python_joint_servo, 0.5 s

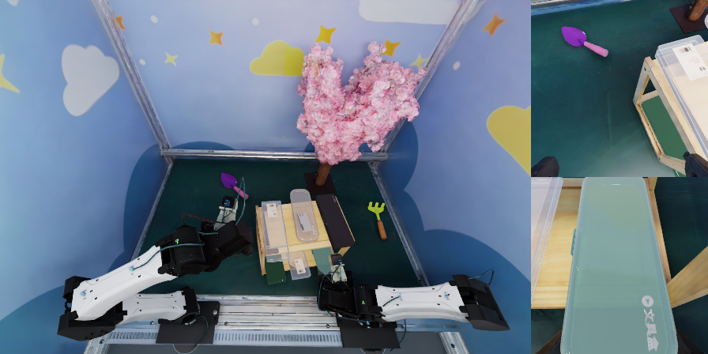R joints 84 46 9 -36 50 67, 138 -198 39, 78 10 -62, 14 -99 2, 75. L joints -67 61 77 -76 -38 -46, 177 150 302, 73 -12 -67, -17 -98 -1, 91. Camera -123 57 899, 64 -1 -77, 1 -100 2
right.servo_j([1.460, 0.811, 0.149, -0.622, 0.870, 1.173])
right.gripper.move(0.075)
left.servo_j([-1.161, 1.057, 1.340, -1.328, -0.658, -0.803])
left.gripper.move(0.091)

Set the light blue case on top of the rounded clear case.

right.servo_j([1.516, 0.853, 0.206, -0.695, 0.936, 1.300])
right.gripper.move(0.060)
left.gripper.move(0.092)
